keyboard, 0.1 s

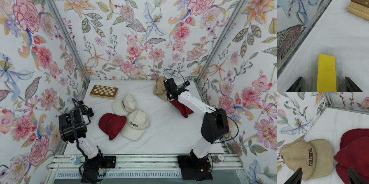R 296 669 577, 48 56 68, 56 40 -72, 69. L -435 857 497, -33 64 69, 90 -1 44, 62. Camera 877, 0 77 64, 100 0 0

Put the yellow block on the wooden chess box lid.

L> a1 f3 w2 x4
